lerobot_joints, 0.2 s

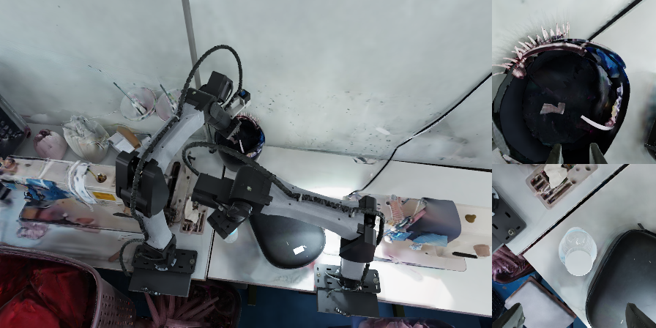R joints 81 106 114 -87 7 29, 81 81 232, 16 16 -97, 77 -63 2, 79. L joints -20 99 96 -58 11 16, 386 110 216, 36 -34 -87, -64 -77 3, 23. Camera -179 30 946, 51 3 -86, 10 -100 2
{"right_j1.pos": 81.0, "right_j2.pos": 106.4, "right_j3.pos": 114.2, "right_j4.pos": -86.7, "right_j5.pos": 7.5, "right_j6.pos": 29.5, "right_grip.pos": 85, "left_j1.pos": -20.4, "left_j2.pos": 99.3, "left_j3.pos": 95.5, "left_j4.pos": -58.5, "left_j5.pos": 10.8, "left_j6.pos": 16.5, "left_grip.pos": 24}

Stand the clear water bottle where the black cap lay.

{"right_j1.pos": 81.0, "right_j2.pos": 104.7, "right_j3.pos": 115.7, "right_j4.pos": -87.7, "right_j5.pos": 8.4, "right_j6.pos": 29.8, "right_grip.pos": 86, "left_j1.pos": -20.4, "left_j2.pos": 98.5, "left_j3.pos": 96.9, "left_j4.pos": -60.3, "left_j5.pos": 9.9, "left_j6.pos": 15.3, "left_grip.pos": 26}
